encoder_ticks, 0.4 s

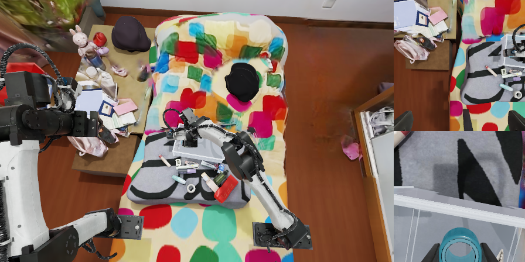R joints 40 160 122 -38 -15 -53, 394 81 51, 1 35 -94, 100 8 4, 38. L joints 13 77 98 -84 6 11, 276 352 478, 45 -1 -89, -1 -100 0, 94. Camera 26 17 1016, 41 1 -91, 5 -100 1
2505,3865,3431,1615,1878,1445,38,2190,2929,3166,1089,2118,2177,94

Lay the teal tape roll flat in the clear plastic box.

2503,3870,3443,1599,1837,1423,31,2190,2929,3166,1089,2118,2177,94
